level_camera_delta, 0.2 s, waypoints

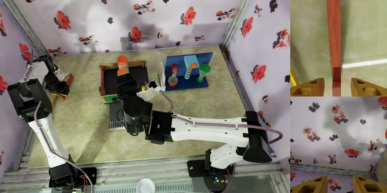R -72 467 362, -21 -1 98, 16 99 4, 24. L -473 811 517, 0 100 1, 99 0 -11, 27. Camera 841, -2 85 52, 100 2 0

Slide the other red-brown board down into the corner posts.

R500500500500500500501 L501508501499500500501
